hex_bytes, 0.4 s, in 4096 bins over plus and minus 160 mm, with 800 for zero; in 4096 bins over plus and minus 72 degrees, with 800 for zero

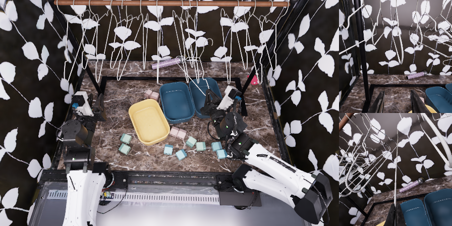R 155 631 449, -24 -5 97, 82 53 23, 3. L -280 624 424, 8 -5 100, 99 -7 -8, 36. Camera 961, 0 87 49, 100 0 0

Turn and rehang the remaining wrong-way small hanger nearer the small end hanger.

63B92A6EA93A6FC9B6FFF61C91980F65575154A9D3
